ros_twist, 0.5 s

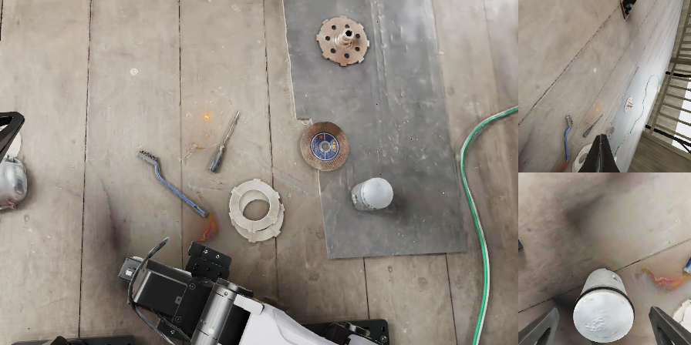R 118 40 69, 9 20 -98, 92 -40 0, 91. L 364 277 184, 67 -46 -59, 48 -34 81, 0. Camera 178 21 767, 18 -15 -97, -3 -99 15

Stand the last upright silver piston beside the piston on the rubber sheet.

right_twist: {linear: {x: -0.001, y: 0.001, z: -0.019}, angular: {x: 0.00, y: 0.00, z: 0.00}}
right_gripper: {position: 0.092}
left_twist: {linear: {x: 0.000, y: 0.000, z: 0.000}, angular: {x: 0.00, y: 0.00, z: 0.00}}
left_gripper: {position: 0.000}
